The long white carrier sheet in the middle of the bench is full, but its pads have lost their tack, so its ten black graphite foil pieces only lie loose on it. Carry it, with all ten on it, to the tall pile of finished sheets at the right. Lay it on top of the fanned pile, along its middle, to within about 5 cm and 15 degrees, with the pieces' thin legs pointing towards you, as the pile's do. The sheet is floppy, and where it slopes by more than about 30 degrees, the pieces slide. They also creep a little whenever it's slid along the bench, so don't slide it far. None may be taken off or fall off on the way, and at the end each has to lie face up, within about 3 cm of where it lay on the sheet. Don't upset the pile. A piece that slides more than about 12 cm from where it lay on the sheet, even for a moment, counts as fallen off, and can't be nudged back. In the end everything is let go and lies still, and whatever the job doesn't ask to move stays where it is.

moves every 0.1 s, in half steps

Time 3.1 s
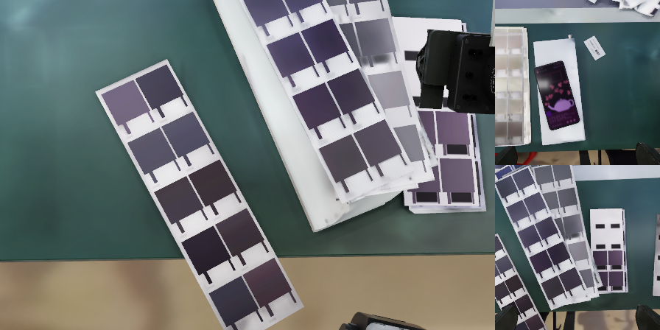C572 R585683327499588547600500502092 L410682321499588548600499504093

L514506499503506503460
L530512499506512508460
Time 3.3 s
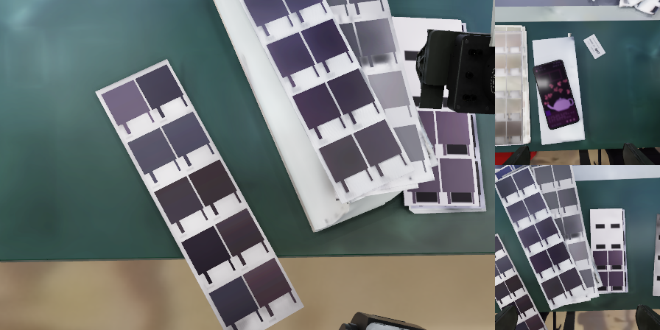C572 R585683327499588547600500502092 L411684321500588548600499502063

L552518494513524513460
L567516487520530518471
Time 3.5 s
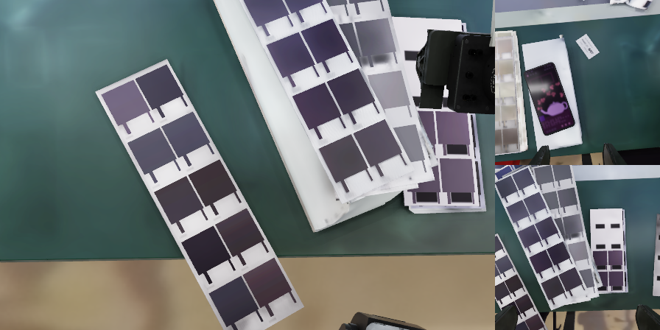C572 R585683327499588547600500502092 L416687321502587550600501494036

L550508485517522514482
L547514485517522517500
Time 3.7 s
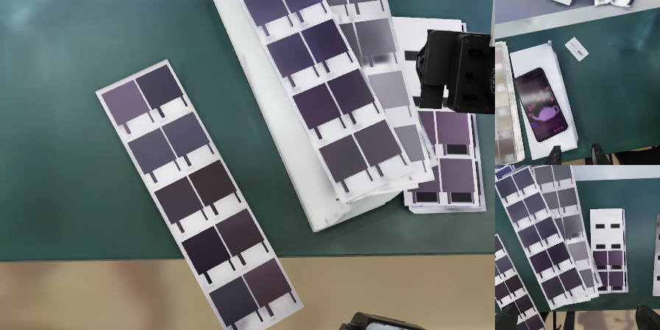C572 R585683327499588547600500502092 L421688320503584554599505486025

L551524489521526519500
L542522488516520516500
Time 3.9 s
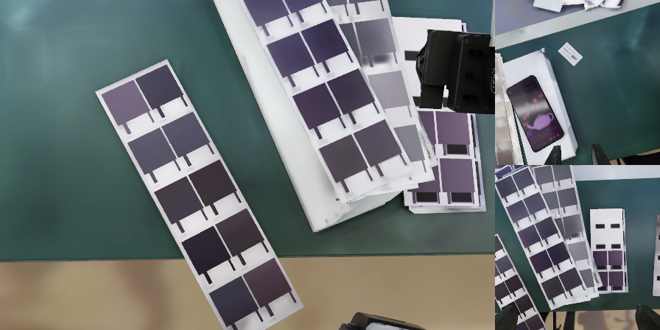C572 R585683327499588547600500502092 L427691319505582557597509479025

L541522487517522514500
L548526492521524516500
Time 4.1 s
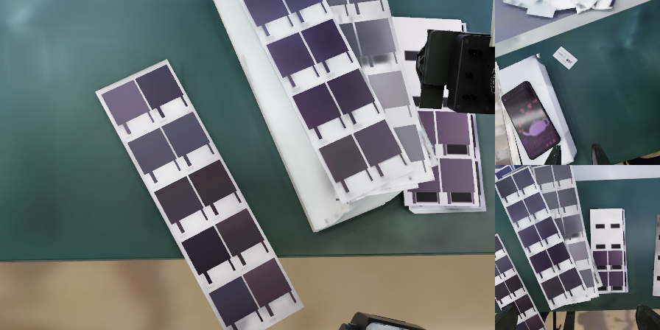C572 R585683327499588547600500502092 L431694318506579561595513473025

L539524488517522514500
L539526488520522515500
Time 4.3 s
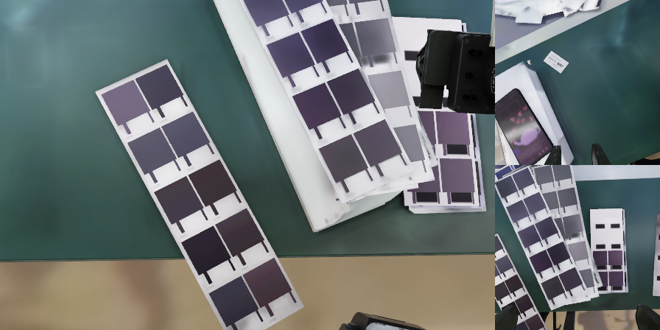C572 R585683327499588547600500502092 L435697317509577563593517467025

L546528493524526517500
L539526491519522513500
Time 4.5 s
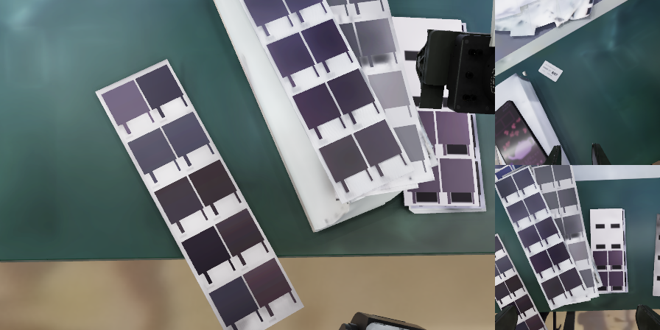C572 R585683327499588547600500502092 L440700317512574567589522460025

L538530492517522514500
L546530496523524515500
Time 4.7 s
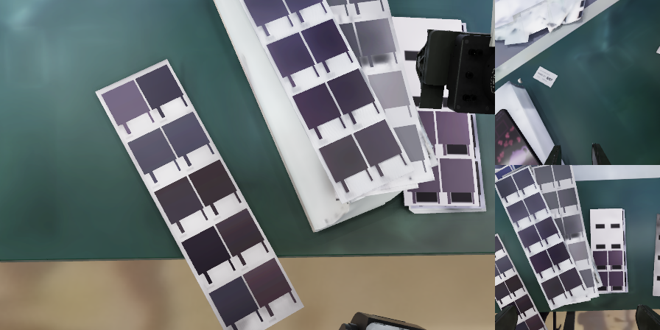C572 R585683327499588547600500502092 L444703316515571569586526455025

L542528494520522515500
L542530491520522515500
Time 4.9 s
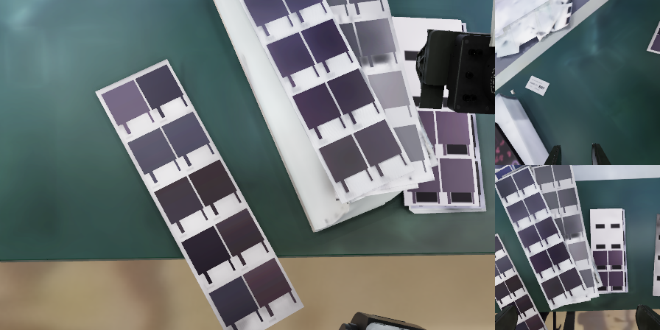C572 R585683327499588547600500502092 L449707315518568571581530450025

L549530493524524514500
L543528493521522513500
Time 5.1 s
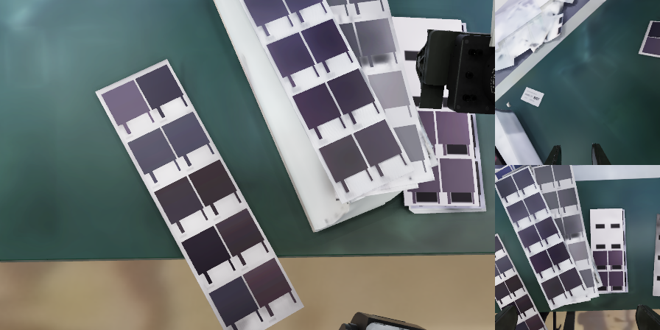C572 R585683327499588547600500502092 L454710315522565573577535446025

L544530490520522515500
L551530489523524515500
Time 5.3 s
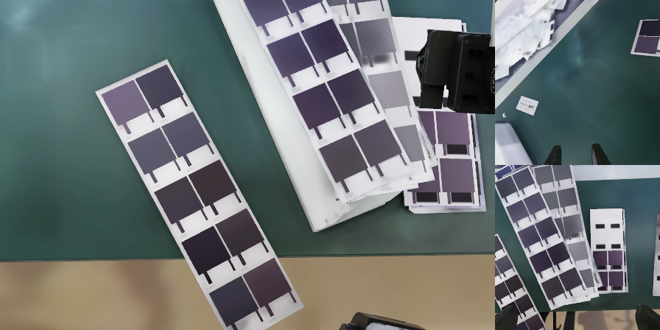C572 R585683327499588547600500502092 L458713314526562574572539442025

L544526490520522515500
L543530486521520516500
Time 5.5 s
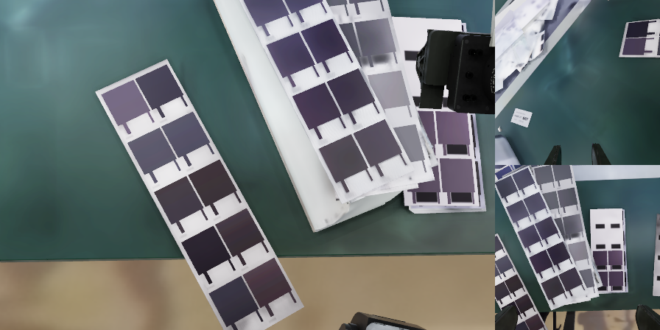C572 R585683327499588547600500502092 L463716313530559575566544439025

L553532485524522517500
L544532484520520518500
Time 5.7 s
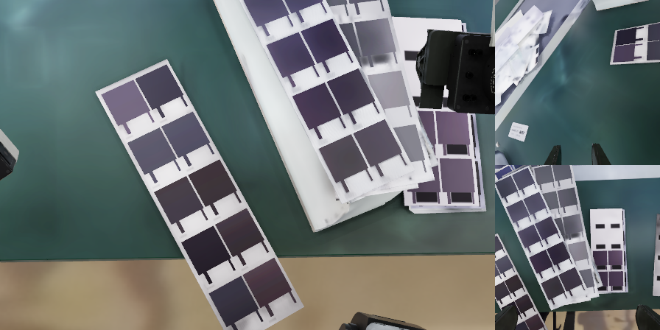C572 R585683327499588547600500502092 L468719311534555576560549437025

L542536481521520519500
L549532481525524518500
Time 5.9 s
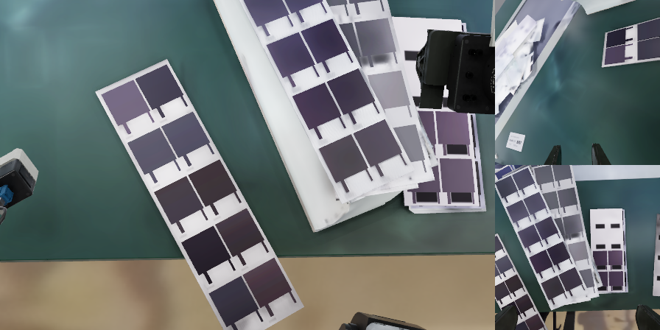C572 R585683327499588547600500502092 L473722309538552576555554436025

L542530481521520519500
L541534477521520522500
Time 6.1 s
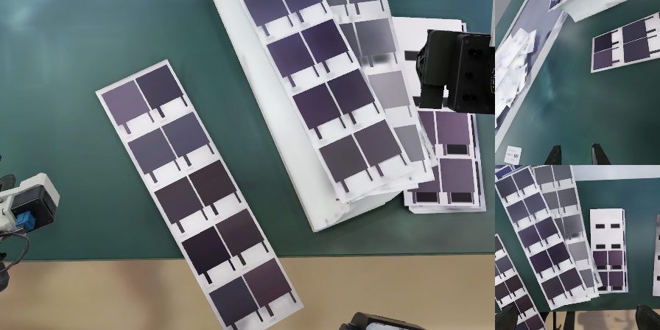C572 R585683327499588547600500502092 L477725307541550576548559435025

L548530473525524521500
L538526477521520519500
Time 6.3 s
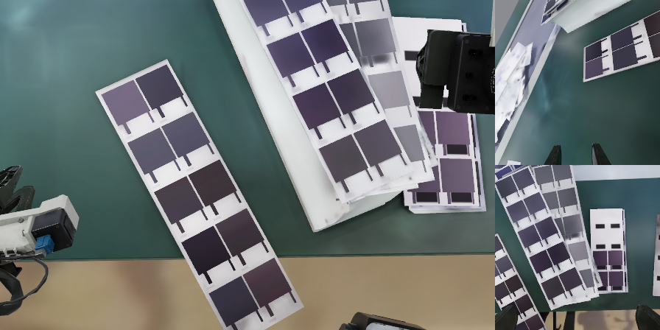C572 R585683327499588547600500502092 L482728305545548575541564435025

L538530474522520521500
L547528469527524520500
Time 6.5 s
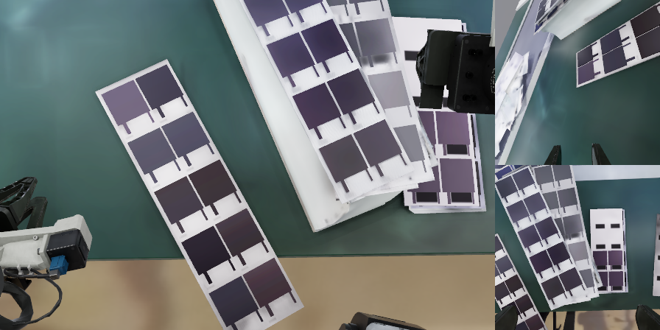C572 R585683327499588547600500502092 L486730302549545575535569436025

L535524474521520519500
L534530472522520523500
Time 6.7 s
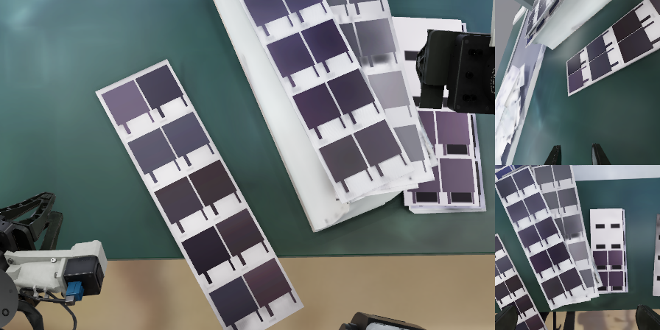C572 R585683327499588547600500502092 L490733300552544573527573437025

L546524467527524520500
L537524472522520518500
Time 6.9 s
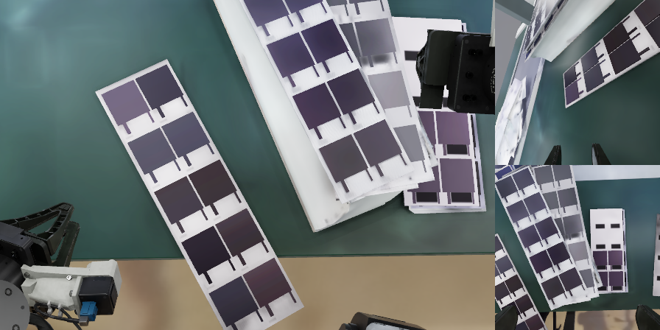C572 R585683327499588547600500502092 L494735297556541572520577440025

L533530470523522522500
L544528466525524521500
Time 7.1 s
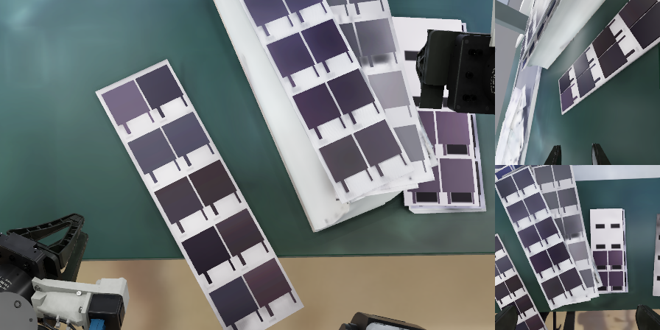C572 R585683327499588547600500502092 L498737294559540570514581443025

L538524471521522519500
L540528470522524521500
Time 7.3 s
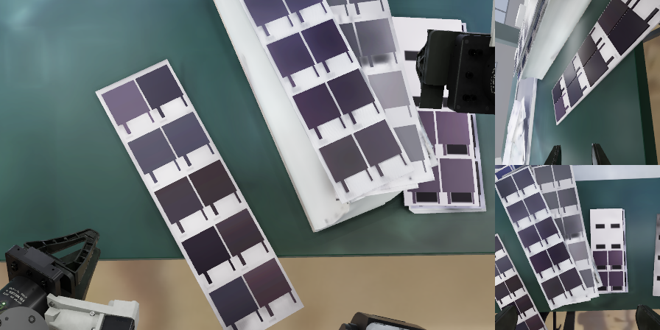C572 R585683327499588547600500502092 L501740292561540568506584446025

L550522466526526515500
L544522469523524515500
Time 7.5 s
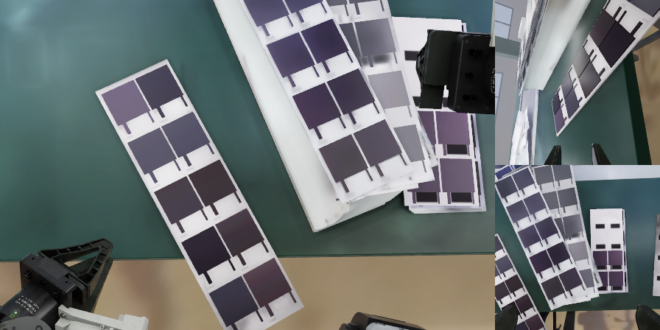C572 R585683327499588547600500502092 L504743289565539566499587450025

L547524466523526515500
L560520463525530511500
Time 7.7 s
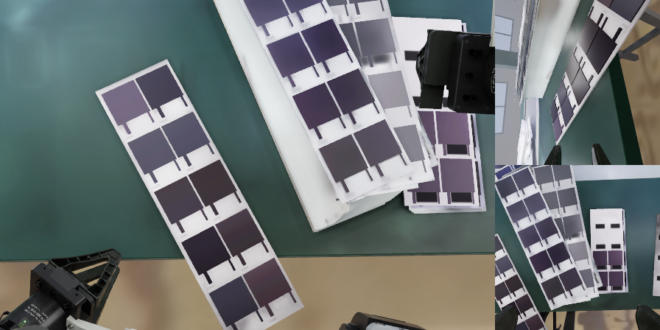C572 R585683327499588547600500502092 L507745287567537564493589455025

L556518467520526512500
L563520463522530511500
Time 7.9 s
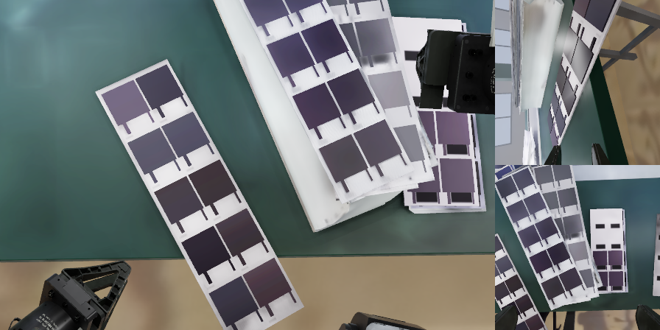C572 R585683327499588547600500502092 L510749285569538562486591460025

L572514461522532505500
L565518462519530505500
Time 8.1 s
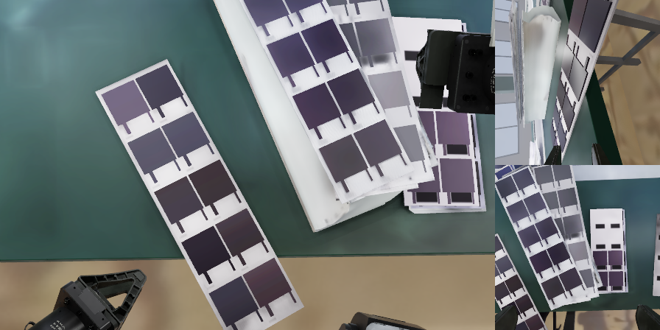C572 R585683327499588547600500502092 L514751282573536559482592466025

L555520463519530508500
L552514465518528503500
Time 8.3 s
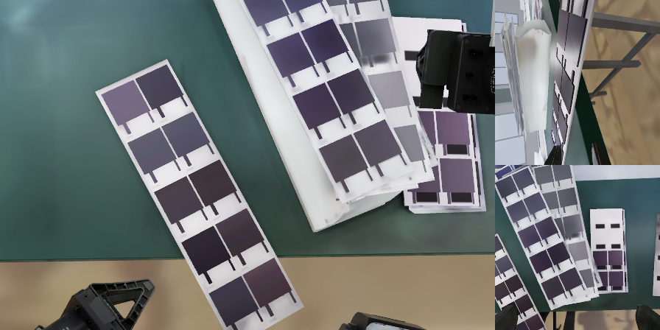C572 R585683327499588547600500502092 L517754281575535555478593471025

L553512467517526502500
L545512470514524501500
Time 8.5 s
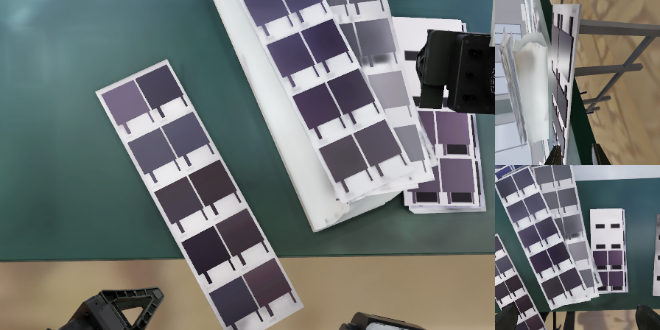C572 R585683327499588547600500502092 L519756279578534553475594476025

L541508474511520501500
L532500479507516499500
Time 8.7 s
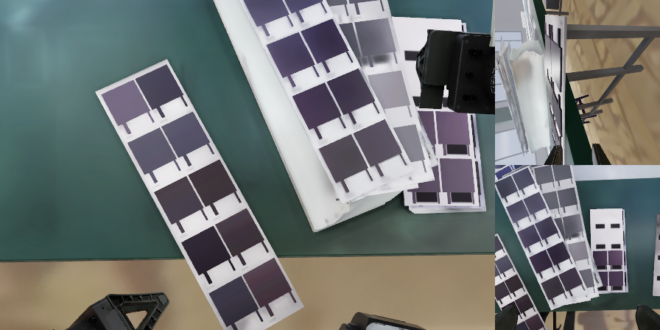C572 R585683327499588547600500502092 L520758278579535551472594479025

L532496479507514496500
L530494480506514495500
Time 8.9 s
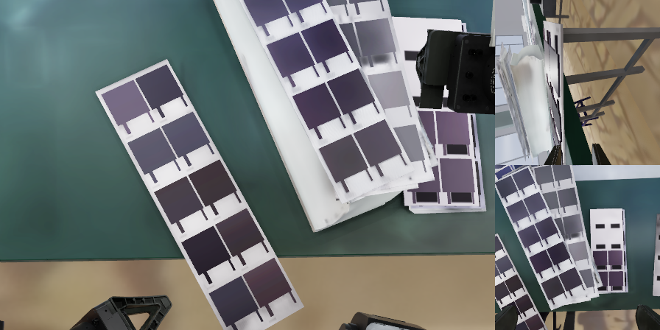C572 R585683327499588547600500502092 L521758277580534549472594481025

L530500480507514496500
L530502480507514496500
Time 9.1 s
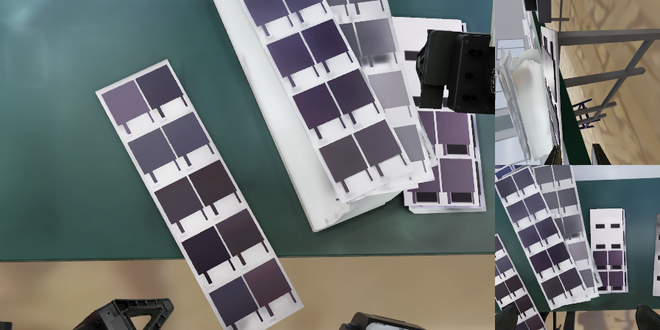C572 R585683327499588547600500502092 L522759276581534548471594483025

L532502479507514496500
L529498481505512496500
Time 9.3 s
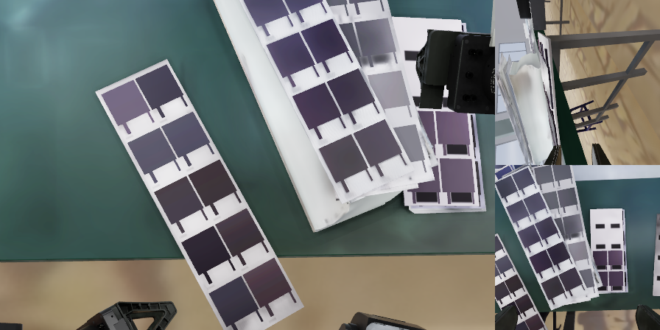C572 R585683327499588547600500502092 L523760276582534547470594485025

L524492485503510495500
L523488487502508493500
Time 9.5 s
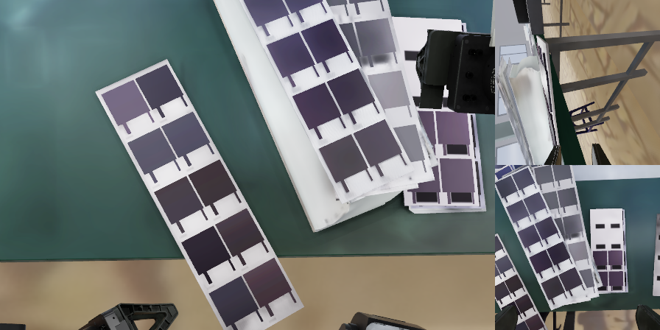C572 R585683327499588547600500502092 L523760275582533546470594486025

L521490488501506494500
L520490489501506494500
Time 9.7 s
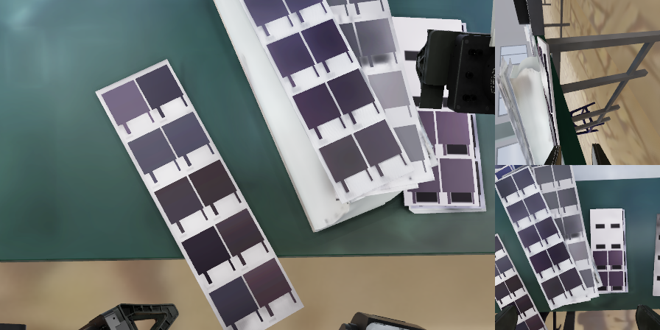C572 R585683327499588547600500502092 L524760275583533546470594486025

L520490489501506494500
L515492490502504496500
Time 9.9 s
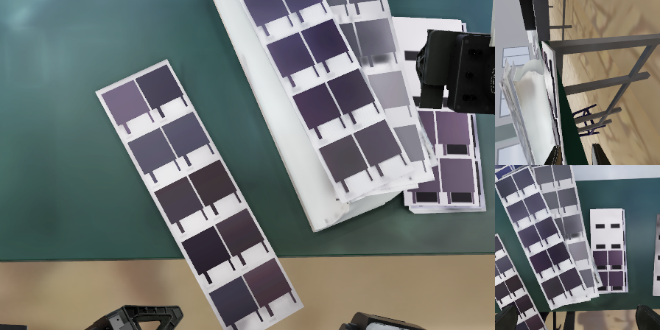C572 R585683327499588547600500502092 L525760274584532545471595487025

L509496495
L506498498
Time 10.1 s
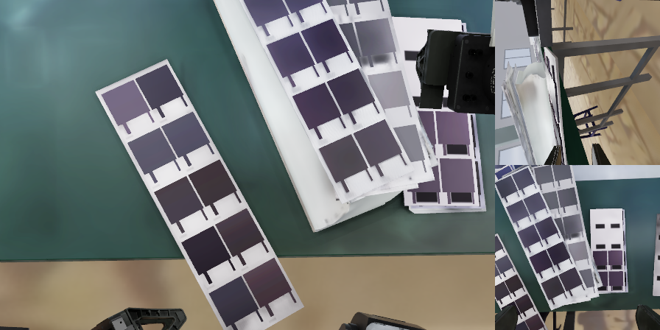C572 R585683327499588547600500502092 L526759274584531544471595487025

hold
hold
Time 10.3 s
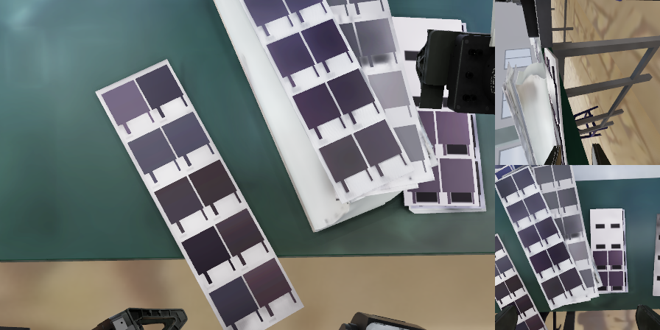C572 R585683327499588547600500502092 L526759274584531544472595487025

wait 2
L507498505500500497500
L516498510501500494500
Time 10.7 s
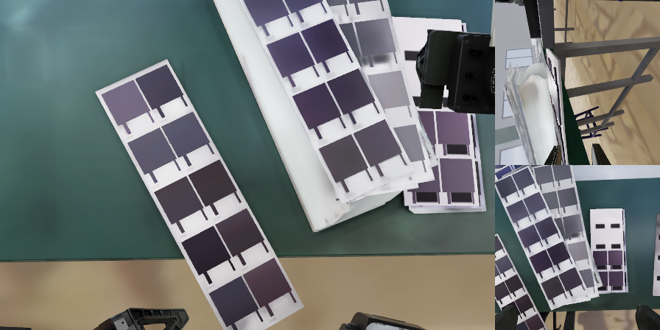C572 R585683327499588547600500502092 L527759274585530544473595488025

L531498516504500492500
L542498522507500489500
